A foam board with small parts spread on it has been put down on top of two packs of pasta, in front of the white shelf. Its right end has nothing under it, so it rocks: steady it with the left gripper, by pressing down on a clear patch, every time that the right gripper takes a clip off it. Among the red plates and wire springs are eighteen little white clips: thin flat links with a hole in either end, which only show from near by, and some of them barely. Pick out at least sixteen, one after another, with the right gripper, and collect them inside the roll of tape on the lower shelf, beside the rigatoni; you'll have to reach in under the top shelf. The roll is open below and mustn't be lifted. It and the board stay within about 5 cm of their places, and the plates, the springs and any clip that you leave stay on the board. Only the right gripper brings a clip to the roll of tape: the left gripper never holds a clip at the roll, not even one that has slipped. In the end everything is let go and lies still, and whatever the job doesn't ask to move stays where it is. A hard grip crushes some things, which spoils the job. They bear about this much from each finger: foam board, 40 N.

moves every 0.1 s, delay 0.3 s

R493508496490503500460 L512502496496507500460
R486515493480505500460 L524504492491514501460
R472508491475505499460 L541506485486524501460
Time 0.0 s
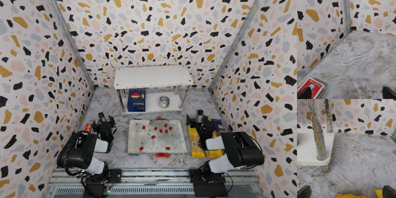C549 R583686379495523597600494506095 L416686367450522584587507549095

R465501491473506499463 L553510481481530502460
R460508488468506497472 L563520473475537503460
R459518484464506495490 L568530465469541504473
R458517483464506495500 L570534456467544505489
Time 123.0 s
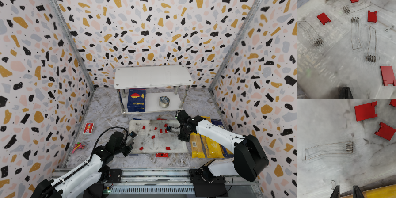C549 R554698341493599515524487596018 L475701329553569548568499426000

R503499487496498499500 L499502499
R502499491497499499500 L499502499
R502498495 L499502499
R501498498 L499502499
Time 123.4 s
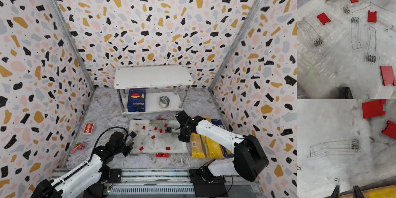C549 R554698339494599511522490597018 L475701329553569548568499426000

L499502499
L499502499
L499502499
L499502499
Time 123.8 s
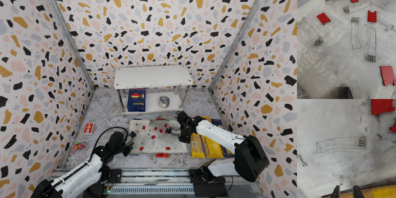C549 R555698337494599510521492597018 L475701329553569548568499426000

L499502499
R502510497496499498500 L499502499
R504521492492498495500 L499502499
R506527490488498493500 L499502499
R507531488487498492500 L499502499
R507525489489499493500 L499502499
R506520491492499495500 L499502499
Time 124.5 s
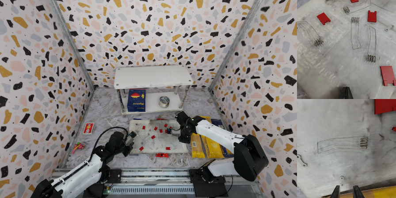C549 R555699337496600507521494598018 L475701329553569548568499426000

R504514494494499497487 L499502499
R504511495496500497487 L499502499
R503507495497500498494 L499502499
R503503496498500499500 L499502499
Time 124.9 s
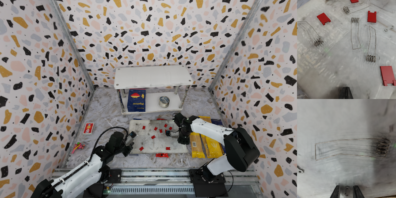C549 R556705335501600499520501598015 L475701329553569548567499426000

R496480509511502506500 L499502499
R490456522524504513500 L499502499
R479446545534517520505 L499502499
R472449562537529523500 L499502499
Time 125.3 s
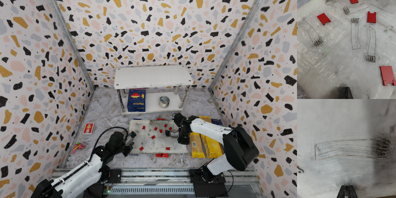C549 R556705335501600499519501598006 L475701329553569548567499426000

R468466576532536523500 L499502499
R466472585530538523500 L499502499
R466461593534538527500 L499502499
R467448596538538531500 L499502499
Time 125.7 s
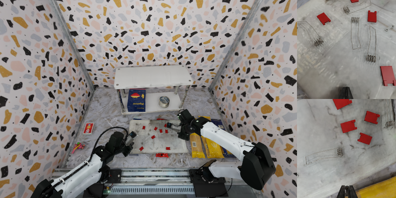C549 R550690346484594530535477591006 L475701329553569548567499426000

R473436596542537534500 L499502499
R478429596544536537500 L499502499
R485431592544533539500 L499502499
R490433588543532540500 L499502499
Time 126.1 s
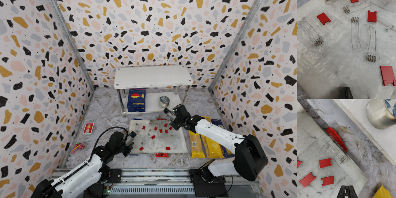C549 R539681371479574564571466562006 L475701329553569548567499426000

R494452580537529540500 L499502499
R497467574532528540500 L499502499
R500505562510523531500 L499502499
R500537551489517522500 L499502499
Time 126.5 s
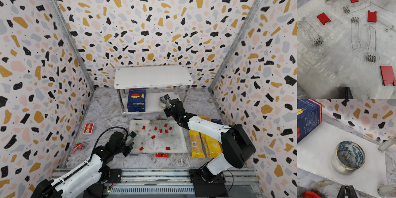C549 R533670392481546587591474533006 L475701329553569548567499426000

R501535543479511515500 L499502499
R501531536474507509500 L499502499
R504528519475503501500 L499502499
R506531503477500495500 L499502499
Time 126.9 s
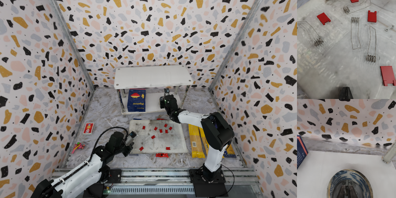C549 R529675413489540591599498513006 L475701329553569548567499426000

R508534494482500494500 L499502499
R507531495488501495500 L499502499
R507521500494502497500 L499502499
R506513504498503499500 L499502499
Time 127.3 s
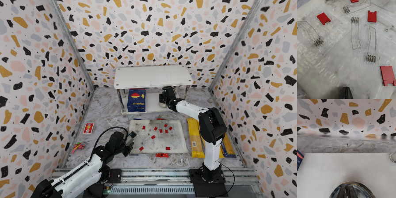C549 R529677418489555583599502512006 L475701329553569548567499426000

R505509507 L499502499
R504507508 L499502499
R504506507 L499502499
R504501506 L499502499
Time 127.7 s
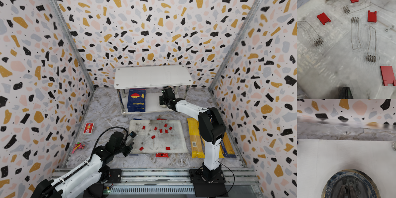C549 R530682415490562578599499513006 L475701329553569548567499426000

R502496505503502501500 L499502499
R501495504 L499502499
R500496503 L499502499
R500498501 L499502499
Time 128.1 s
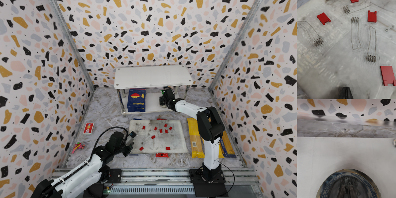C549 R531684416491563577599499512006 L475701329553569548567499426000

L499502499
L499502499
L499502499
L499502499
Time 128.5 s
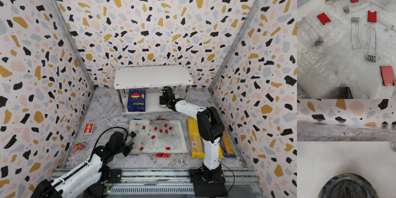C549 R531683417492561579599500511006 L475701329553569548567499426000

R505512490493499496500 L499502499
R510524481486499493500 L499502499
R505512490493499496514 L499502499
R497495504502499501505 L499502499
R493462510518500506500 L499502499
R492435512531500509500 L499502499
R496446487528499507500 L499502499
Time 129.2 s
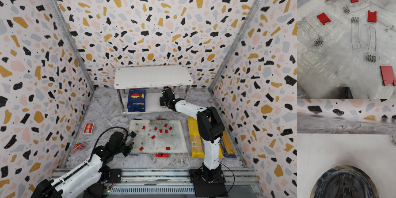C549 R532686415494565576599497511015 L475701329553569548567499426000

R500457464522497504500 L499502499
R495473440511493504508 L499502499
R490486427501489504508 L499502499
R492504416486487502505 L499502499
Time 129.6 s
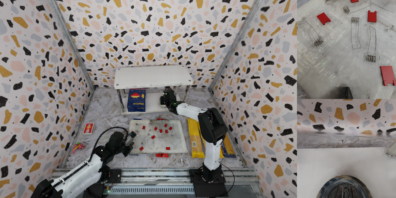C549 R532679415492550586600501509011 L475701329553569548567499426000

R495519407474485499500 L499502499
R494524405465484498500 L499502499
R494528403460484496500 L499502499
R495534400457486494500 L499502499
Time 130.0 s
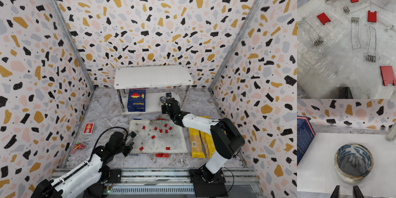C549 R530676393482551584598503519018 L475701329553569548567499426000

R497536398455487492500 L499502499
R499538400454490489500 L499502499
R501539402454493486500 L499502499
R501535411458495485500 L499502499
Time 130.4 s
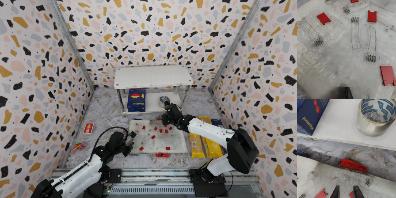C549 R526683364473578556594509533018 L475701329553569548567499426000

R502533418461497484500 L499502499
R502524438471497488500 L499502499
R499513456481498493500 L499502499
R501505472488499496500 L499502499
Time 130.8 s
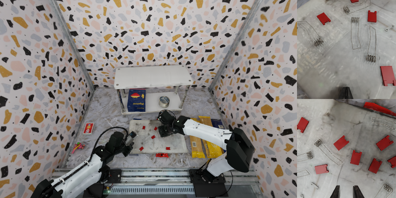C549 R523692343478594525592512536018 L475701329553569548567499426000

R502501481492499497500 L499502499
R504501486494499498500 L499502499
R506501488494499497500 L499502499
R506501488495499497500 L499502499
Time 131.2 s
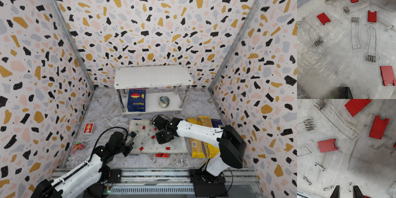C549 R521696332484598510592512536018 L475701329553569548567499426000

R506501488495499497500 L499502499
R505501489496499498500 L499502499
R504501492497499498500 L499502499
R503500496 L499502499
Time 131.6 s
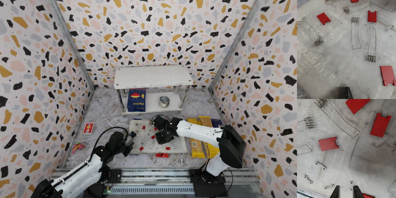C549 R521696331485599508593512536018 L475701329553569548567499426000

R502500498 L499502499
L499502499
L499502499
L499502499
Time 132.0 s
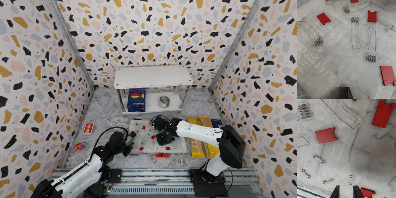C549 R522696329486599505593511536018 L475701329553569548567499426000

R503510499498499498500 L499502499
R506520497496498495500 L499502499
R508527496494498492500 L499502499
R509531495494498491500 L499502499
R509527495494499492500 L499502499
R508521496496499494500 L499502499
